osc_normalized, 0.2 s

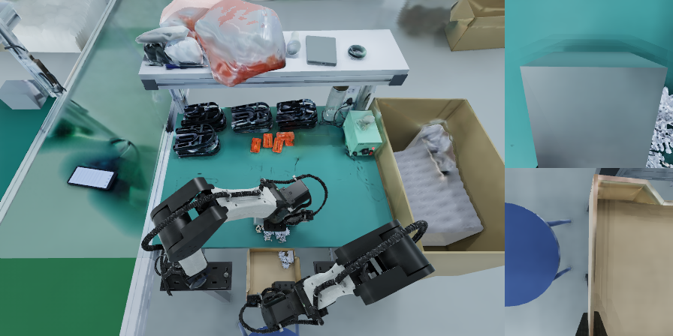R -62 -6 -58, 7 32 -94, 100 1 8, 2. L 176 -11 26, 20 -6 -98, -98 3 -20, 44. Camera -119 50 844, 51 1 -86, 0 -100 -2

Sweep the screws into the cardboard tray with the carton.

[0.000, 0.000, 0.000, 0.000, 0.000, 0.000, 1.00, -0.154, -0.003, -0.003, 0.001, 0.008, 0.009, 0.14]
